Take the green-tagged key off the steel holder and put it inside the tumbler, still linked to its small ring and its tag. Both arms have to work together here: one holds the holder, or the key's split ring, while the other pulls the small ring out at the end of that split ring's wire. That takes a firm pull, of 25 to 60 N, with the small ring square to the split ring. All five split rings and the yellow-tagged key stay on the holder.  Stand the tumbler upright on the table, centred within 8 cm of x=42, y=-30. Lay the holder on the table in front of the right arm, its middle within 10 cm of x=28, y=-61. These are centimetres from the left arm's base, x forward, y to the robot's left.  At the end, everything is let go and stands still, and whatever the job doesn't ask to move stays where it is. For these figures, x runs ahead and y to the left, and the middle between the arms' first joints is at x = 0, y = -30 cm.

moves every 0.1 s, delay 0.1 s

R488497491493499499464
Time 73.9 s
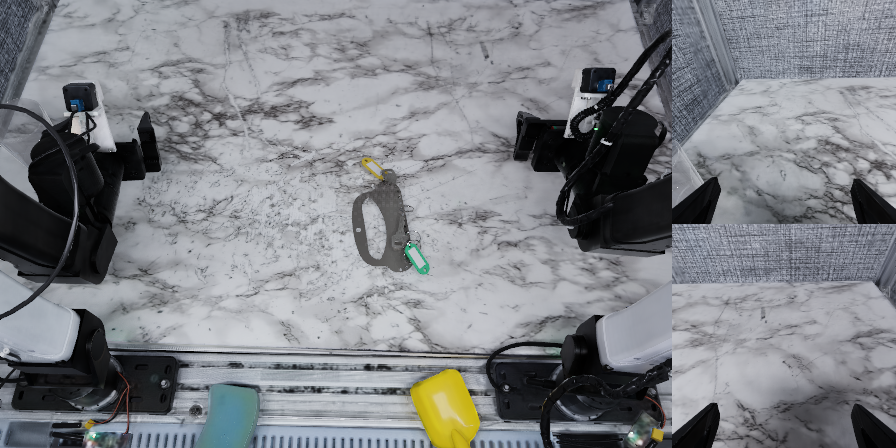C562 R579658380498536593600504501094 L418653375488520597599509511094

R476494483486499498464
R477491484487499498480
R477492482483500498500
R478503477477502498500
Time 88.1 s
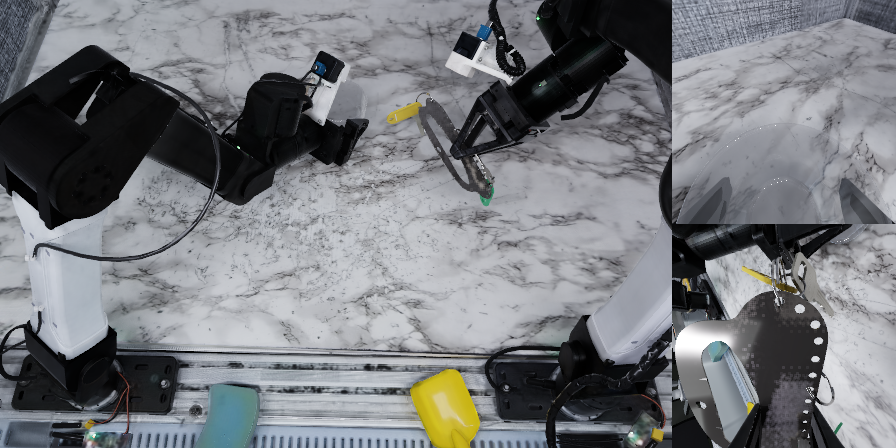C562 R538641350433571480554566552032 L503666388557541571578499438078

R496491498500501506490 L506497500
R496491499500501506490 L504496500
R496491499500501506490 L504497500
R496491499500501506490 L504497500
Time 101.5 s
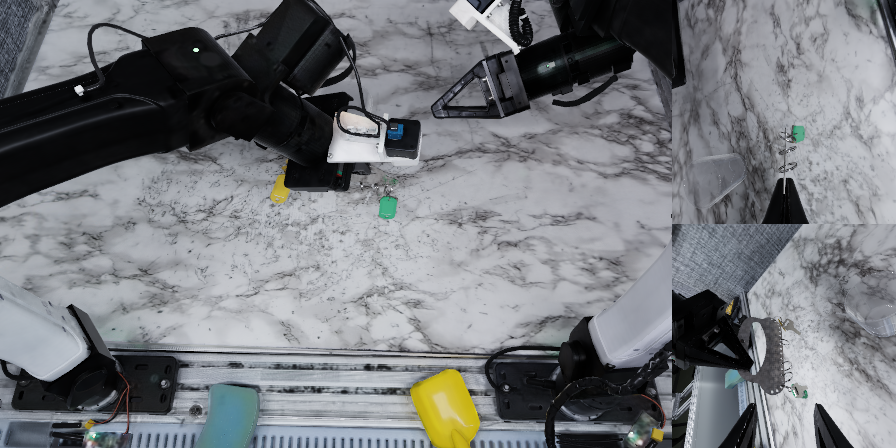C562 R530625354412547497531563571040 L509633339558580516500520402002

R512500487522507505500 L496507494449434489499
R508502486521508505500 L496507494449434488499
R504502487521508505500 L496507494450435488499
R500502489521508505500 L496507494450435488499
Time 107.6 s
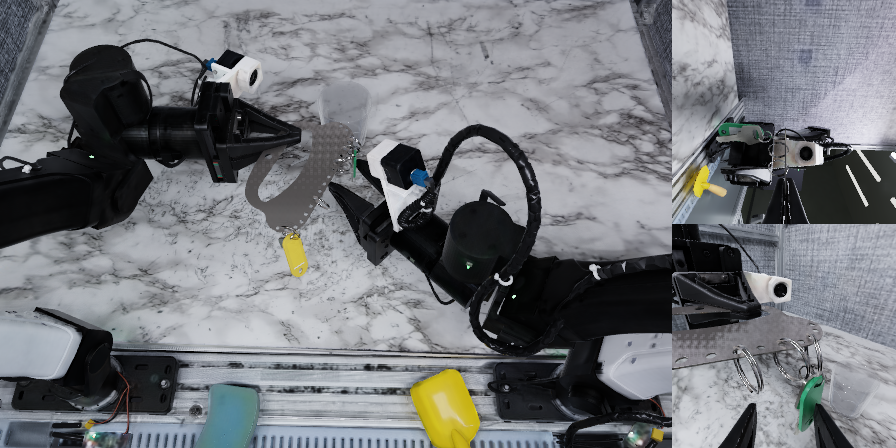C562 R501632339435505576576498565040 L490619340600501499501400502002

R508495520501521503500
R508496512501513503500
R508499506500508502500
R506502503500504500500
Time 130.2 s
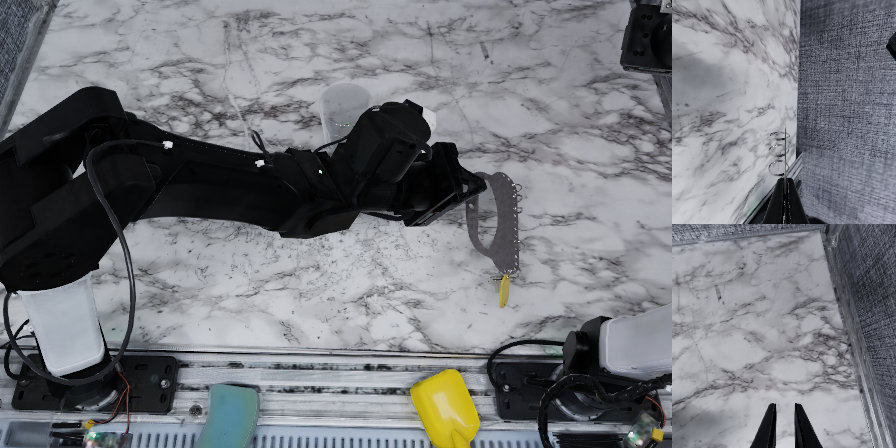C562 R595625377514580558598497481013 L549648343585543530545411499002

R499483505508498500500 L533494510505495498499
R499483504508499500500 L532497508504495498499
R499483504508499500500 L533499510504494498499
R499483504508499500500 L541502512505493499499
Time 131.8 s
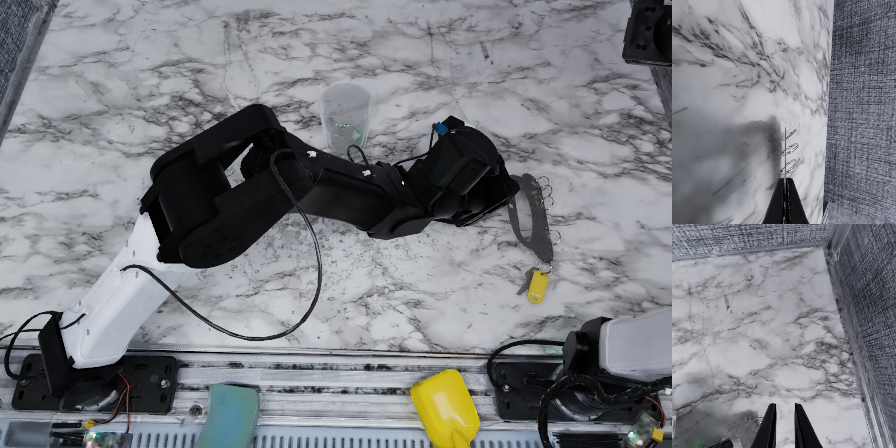C562 R594622378512577563598498483013 L566670356580547539550413501002

R500496502 L505502512503501498499
R500496501 L504503513503501498499
R500497501 L503505513503501499499
R500498500 L502505511
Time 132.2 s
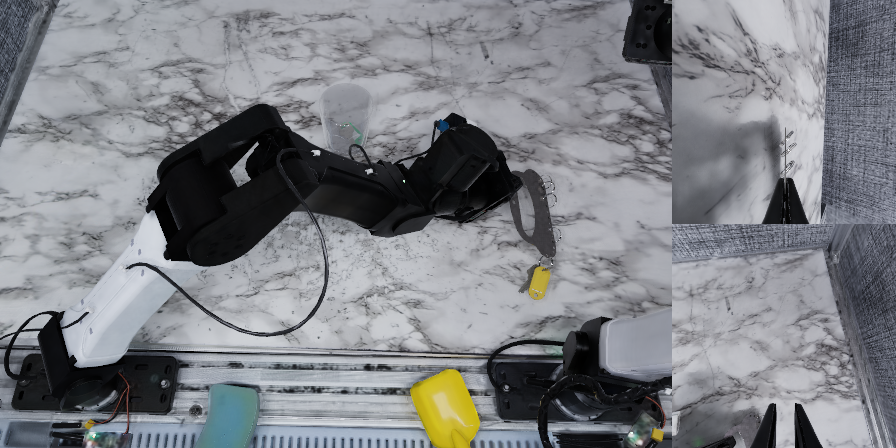C562 R594621379512576564599498483013 L567670358581544539548412500002

L501505509
L500504507
L500504507
L500504507
L500504507
L500504507
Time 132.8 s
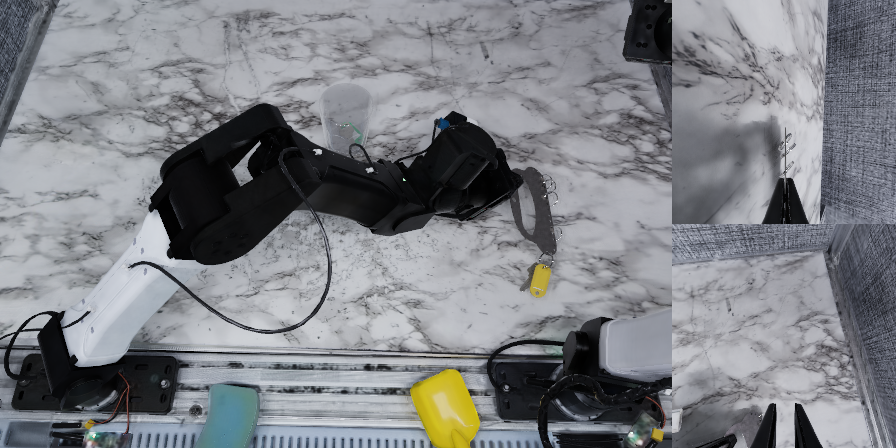C562 R594621379512576564599498483013 L568670359581544539548412500002

L500504507
L499504506
L499504504
L499503502
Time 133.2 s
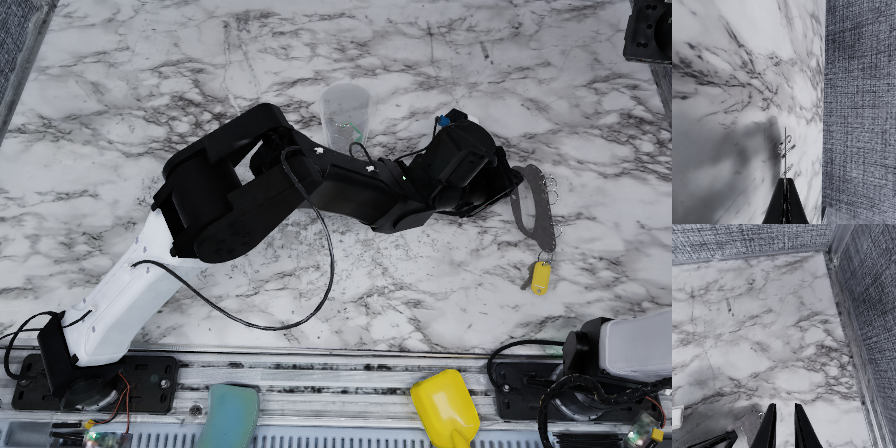C562 R594621379512576564599498483013 L568671360582543539547412498002

L499503501
L499503501
L499503501
L499503500
L499503500
L498503500
L499503500
L499503500
L499503500
L499503500
L499503500
L498503501
L499503500
L499503500
L499503500499500501519
L499503500499500501519
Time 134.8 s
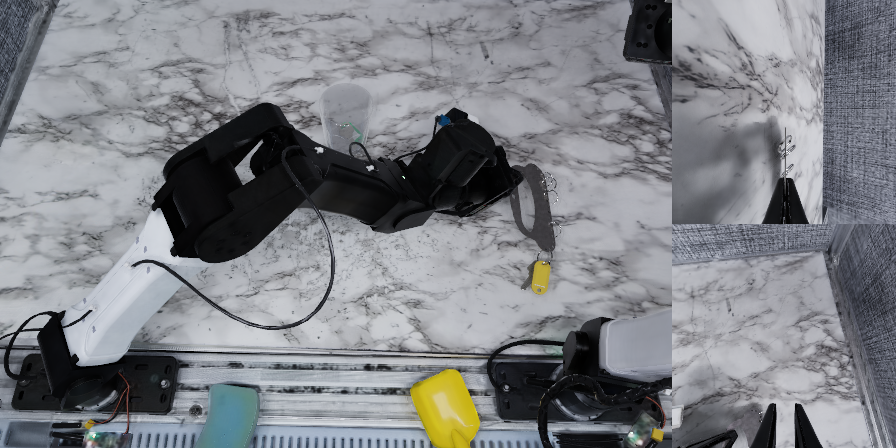C562 R594621379512576564599498483013 L568671360581543539548412498005

L499502500500500500514
L502492501
L504485501502500496500
L504484501502500496500
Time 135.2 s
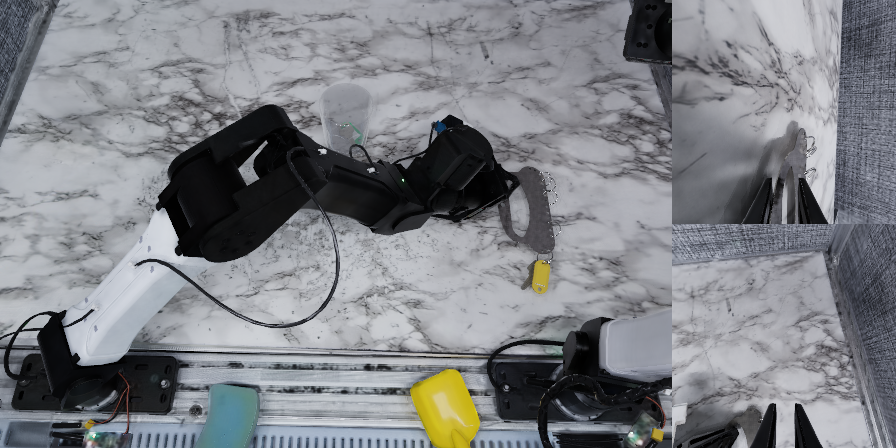C562 R594621379512576564599498483013 L566676360579547538551414500019

L495485496502500496500
L487485491502500496500
L478486487502500496500
L473487485
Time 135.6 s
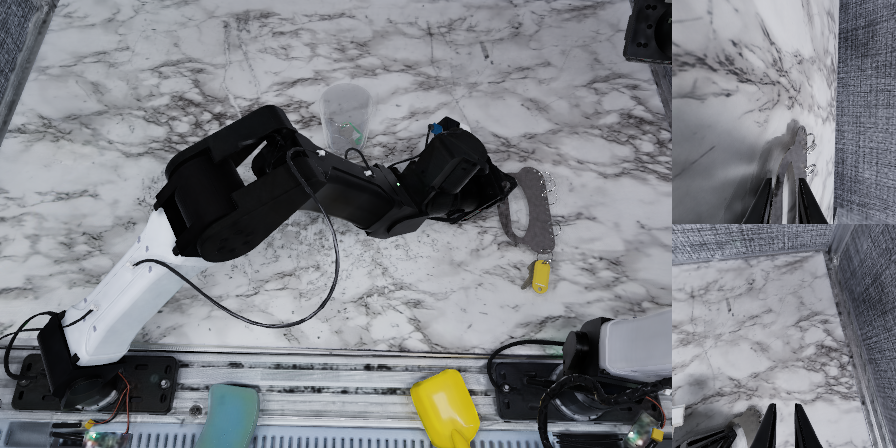C562 R594621379512576564599498483013 L563675359580546538550413498019

L472474484
L471460484
L470442484
L473424486502500495500
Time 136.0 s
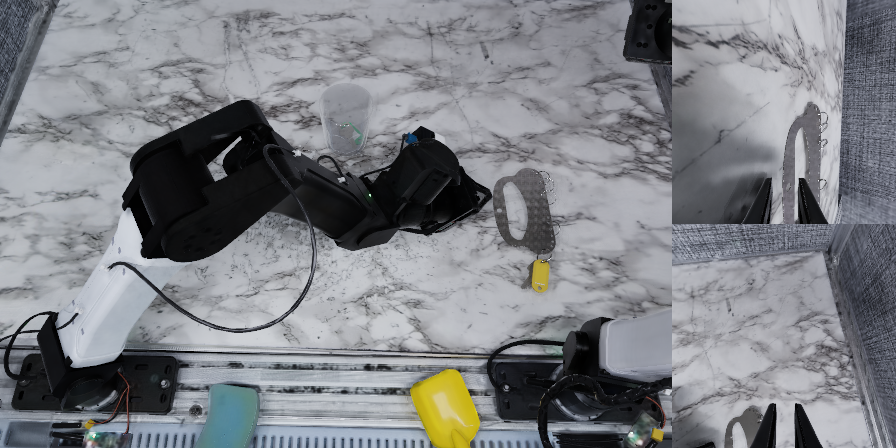C562 R594621379512576564599498483013 L552674353578550538554416501019

L485429492503500492500
L495447496503500492500
L499473497502501495500
L499489496
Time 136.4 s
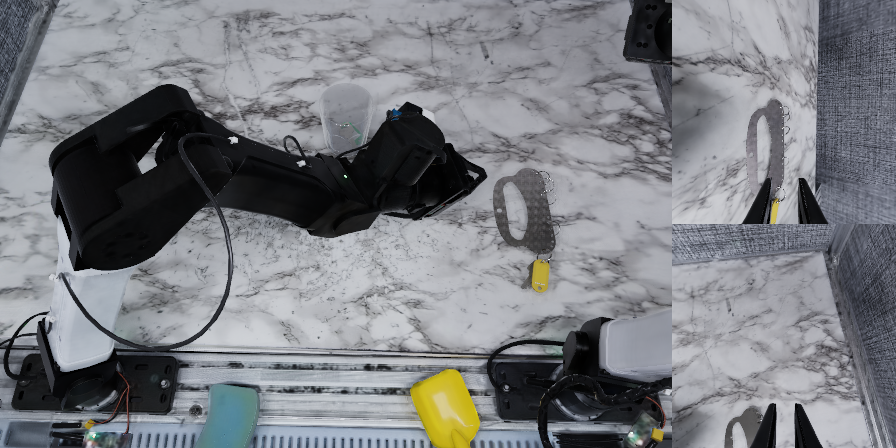C562 R594621379512576564599498483013 L549659353580546539550414499019

L499487496
L500485497501501496500
L501484497501501496500
L501484497501501496500
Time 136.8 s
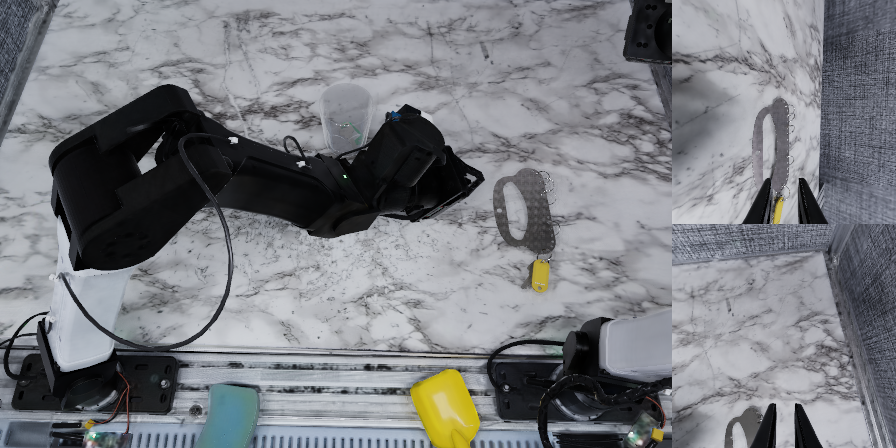C562 R594621379512576564599498483013 L548660352579547539552414499019

L501483497501501496500
L502482497501501495500
L502482498502501495500
L502481498502501495500
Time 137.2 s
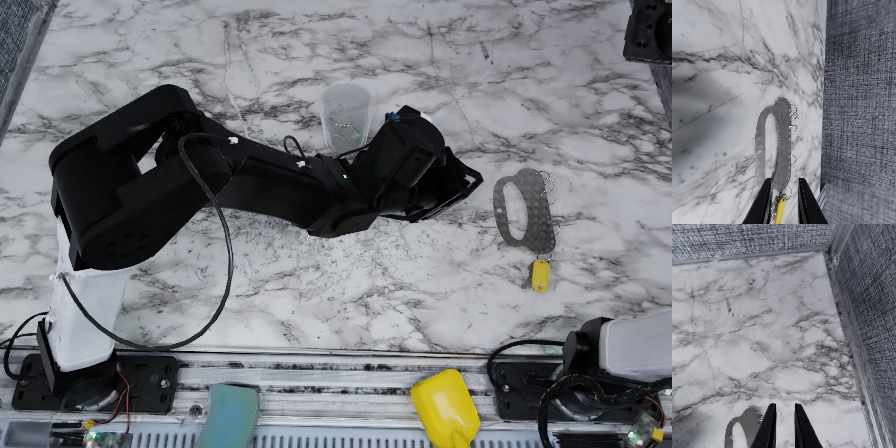C562 R594621379512576564599498483013 L548661352579548539552415500019

L502481498502501495500
L502481498502501495500
L502481498502501495500
L502481498502501495500
L502482498502501495500
L502482498502501495500
L503482499502500495500
L504484500502500495500
L503486500501500496500
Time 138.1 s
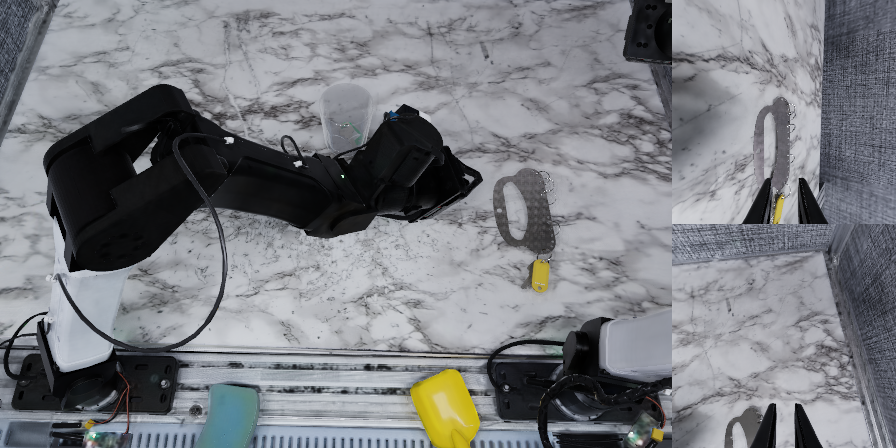C562 R594621379512576564599498483013 L548660352579548539552414500019

L504486499501500496500
L504486499501500496500
L503486500501500496500
L504486499501501496500
L504486499501501495500
L504486499501500496500
L503486500501500496500
L503486500501500496500
L503486499501500496500
L503486500501500496500
L503486500501500496500
L503486500501500496500
L503486499501500496500
L503486500501500496500
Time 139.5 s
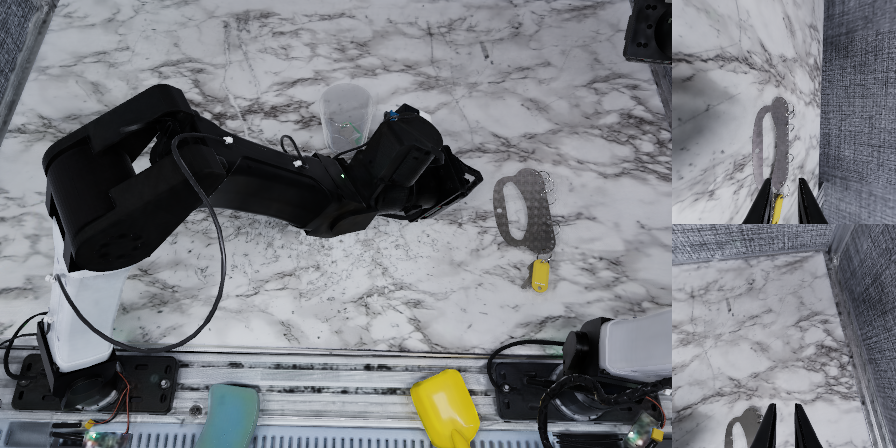C562 R594621379512576564599498483013 L548659352579547539552414499019

done
